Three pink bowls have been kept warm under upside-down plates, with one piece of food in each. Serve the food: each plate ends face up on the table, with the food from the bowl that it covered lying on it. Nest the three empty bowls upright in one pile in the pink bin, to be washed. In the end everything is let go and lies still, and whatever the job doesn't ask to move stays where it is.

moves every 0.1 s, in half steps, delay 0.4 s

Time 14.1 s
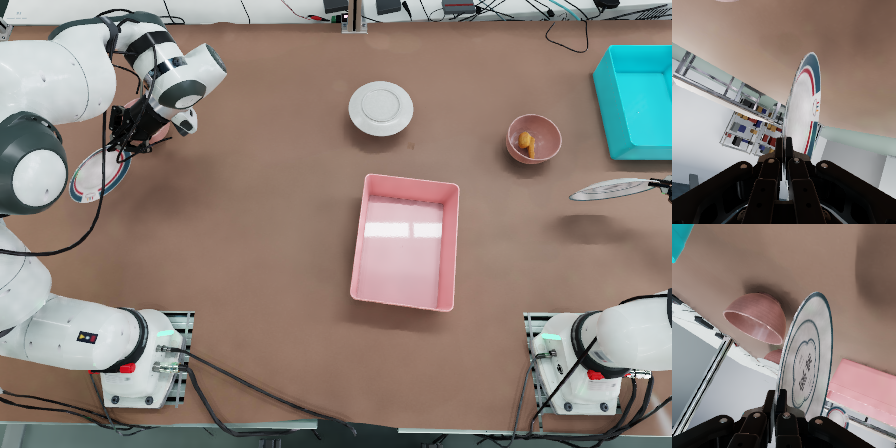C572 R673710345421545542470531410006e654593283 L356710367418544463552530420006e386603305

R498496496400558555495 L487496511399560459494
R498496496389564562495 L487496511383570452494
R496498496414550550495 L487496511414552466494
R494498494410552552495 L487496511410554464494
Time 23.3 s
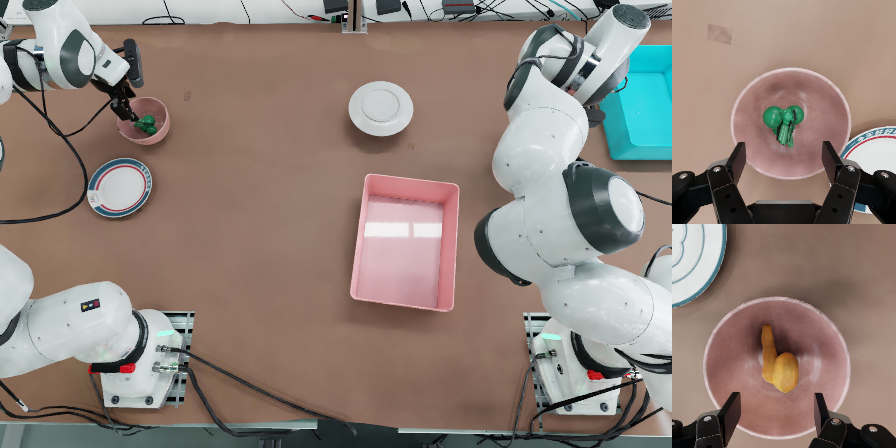C572 R627731396500600500401500514061e572633292 L354731408500600500527499404076e363605306

R498554498 L502546494
R498580498 L504570494
R502598502 L505586492
R506592506 L502584494
R509580509 L496574496
R509562513 L492556495500500506500
R505550514506500504500 L488544497501500508500
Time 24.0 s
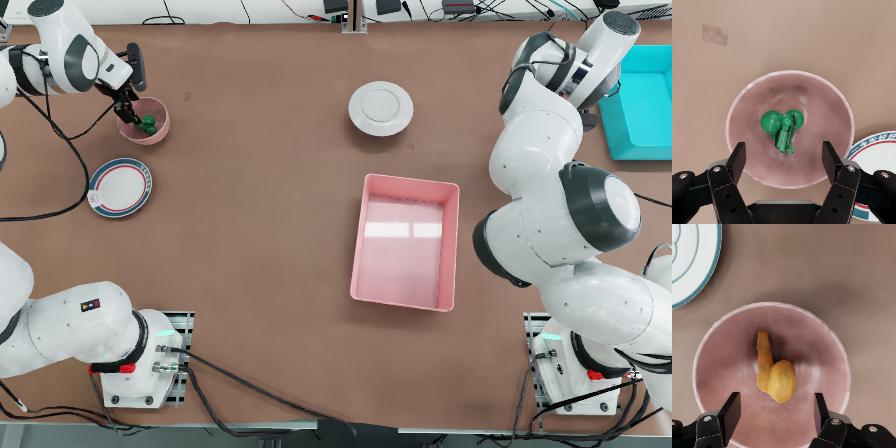C572 R626738394501600498401501512061e571635293 L355738408502600499527499404076e362607308

R501538516506500506500 L488530499501500508500
R499532518506500506500 L488524499501500510500
R497526518506498506500 L488518497499502510500
R497522520506498506500 L488514497499502510500
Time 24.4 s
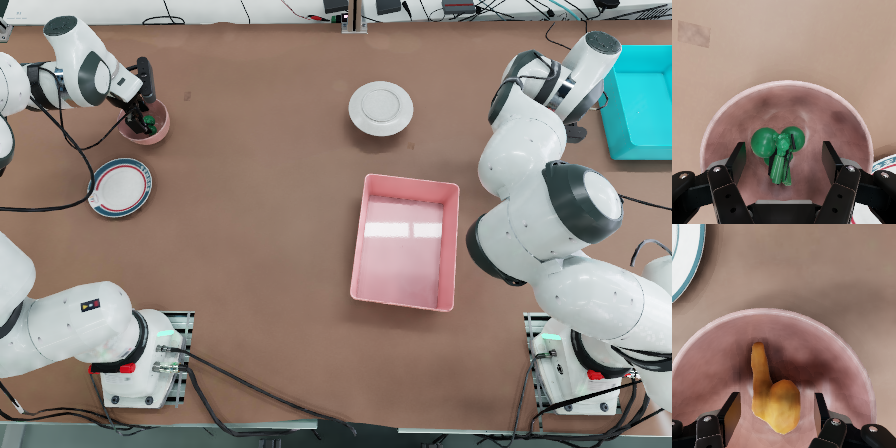C572 R627748393503600497401503514061e570639295 L357748408504600499528498404076e360610312

R497518520505498508494 L486510499499502510494
R497516520505498508494e501520514 L486508499501502510494
R497516520505498508493e499520514 L486508499501502510493
R497516518506498506500 L486508499501502510500
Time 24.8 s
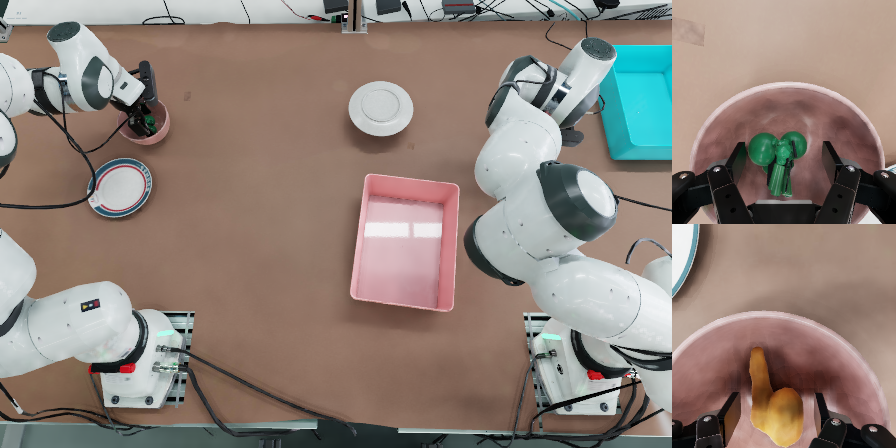C572 R627750393503600497401504514061e570640295 L357750408505600499528498404076e360612313

R499514516504498506500 L490508497499500510500
R499512512 L496506498500498506500
R497508510
R498504506
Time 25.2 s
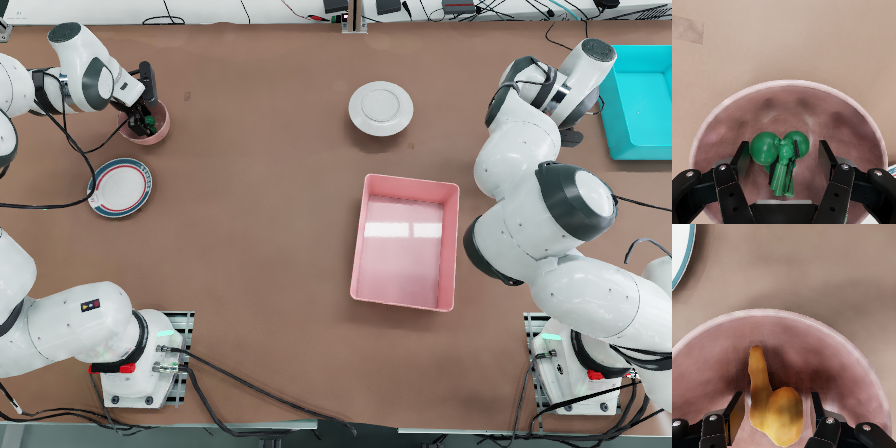C572 R627751394503600498401503514055e570641295 L356750408503600500527499404069e360612314

R496502504 L498502496
R494498500 L498502496
R494498498 L498502496
R496500496 L500502496
